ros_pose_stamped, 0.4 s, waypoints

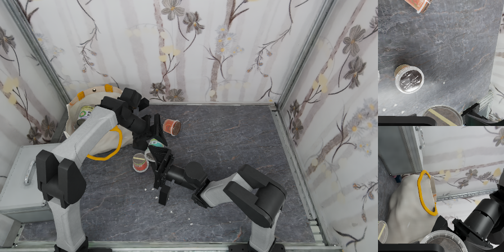R 309 69 197, 37 92 11, 6 -14 99, 66. L 339 50 190, 7 -60 -80, 0 -80 60, 74. Camera -122 -46 895, 62 -3 -78, -2 -100 2
right_pose: {position: {x: 0.3089, y: 0.0688, z: 0.1974}, orientation: {x: 0.160, y: 0.648, z: 0.738, w: 0.101}}
right_gripper: {position: 0.0658}
left_pose: {position: {x: 0.3388, y: 0.0499, z: 0.1904}, orientation: {x: 0.948, y: 0.013, z: 0.033, w: 0.315}}
left_gripper: {position: 0.0740}

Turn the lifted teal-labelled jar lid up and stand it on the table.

right_pose: {position: {x: 0.2807, y: 0.0840, z: 0.1676}, orientation: {x: 0.317, y: 0.637, z: 0.700, w: -0.070}}
right_gripper: {position: 0.0252}
left_pose: {position: {x: 0.3454, y: 0.1603, z: 0.2903}, orientation: {x: 0.946, y: 0.039, z: 0.171, w: 0.272}}
left_gripper: {position: 0.0736}
